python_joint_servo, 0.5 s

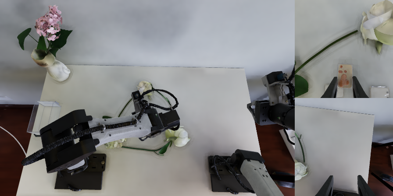R joints -8 48 64 -76 -8 -13, 184 -311 239, 51 7 -86, 13 -99 0, 39. L joints -67 103 61 -51 -35 -90, 203 79 53, 52 26 -82, 39 -92 -4, 25. Camera -1 48 786, 35 0 -94, 2 -100 1
right.servo_j([-0.131, 0.832, 1.110, -1.321, -0.136, -0.229])
right.gripper.move(0.039)
left.servo_j([-1.178, 1.797, 1.063, -0.884, -0.614, -1.576])
left.gripper.move(0.025)

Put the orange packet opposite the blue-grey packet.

right.gripper.move(0.040)
left.servo_j([-1.187, 1.963, 1.096, -0.773, -0.681, -1.658])
left.gripper.move(0.011)
